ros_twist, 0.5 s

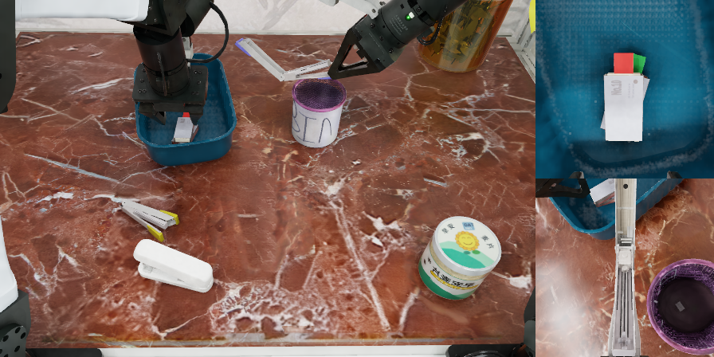R 370 -92 185, 13 62 -78, 86 -45 -22, 17. L 385 148 77, 23 0 -97, -3 -100 -1, 47. Camera -164 24 571, 65 -2 -76, -1 -100 2

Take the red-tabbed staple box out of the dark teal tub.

right_twist: {linear: {x: 0.001, y: 0.000, z: 0.002}, angular: {x: 0.00, y: 0.00, z: 0.00}}
right_gripper: {position: 0.000}
left_twist: {linear: {x: 0.019, y: 0.002, z: -0.061}, angular: {x: -0.01, y: -0.17, z: -0.02}}
left_gripper: {position: 0.047}
